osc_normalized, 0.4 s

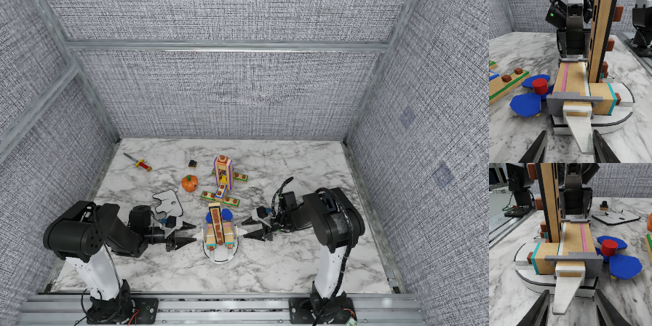R 247 -70 45, -13 97 -20, 99 13 -1, 44. L 231 118 47, 14 -97 -21, -99 -14 -2, 44. Camera -128 -60 869, 64 -1 -77, 0 -100 1

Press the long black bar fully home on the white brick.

[-0.061, 0.038, 0.307, 0.003, -0.011, -0.004, -0.04, -0.007, 0.074, 0.006, -0.002, 0.001, -0.005, 0.04]
